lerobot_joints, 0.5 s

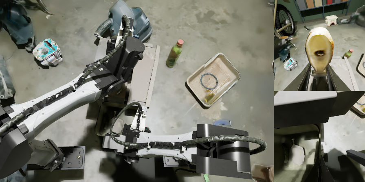R joints 82 93 41 -41 30 98, 116 -50 254, 50 -10 -86, -25 -97 -3, 3. L joints -47 92 68 -6 -41 -13, 389 4 480, 92 -4 -38, -9 -99 -13, 39. Camera 4 1 1020, 33 -7 -94, -2 -100 7
{"right_j1.pos": 81.9, "right_j2.pos": 92.8, "right_j3.pos": 41.3, "right_j4.pos": -40.6, "right_j5.pos": 30.3, "right_j6.pos": 97.6, "right_grip.pos": 3, "left_j1.pos": -47.2, "left_j2.pos": 92.1, "left_j3.pos": 67.7, "left_j4.pos": -5.7, "left_j5.pos": -40.7, "left_j6.pos": -12.8, "left_grip.pos": 42}

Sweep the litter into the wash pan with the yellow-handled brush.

{"right_j1.pos": 81.9, "right_j2.pos": 92.8, "right_j3.pos": 41.3, "right_j4.pos": -40.6, "right_j5.pos": 30.3, "right_j6.pos": 97.6, "right_grip.pos": 0, "left_j1.pos": -56.2, "left_j2.pos": 80.7, "left_j3.pos": 59.5, "left_j4.pos": -20.2, "left_j5.pos": -48.6, "left_j6.pos": -23.0, "left_grip.pos": 0}
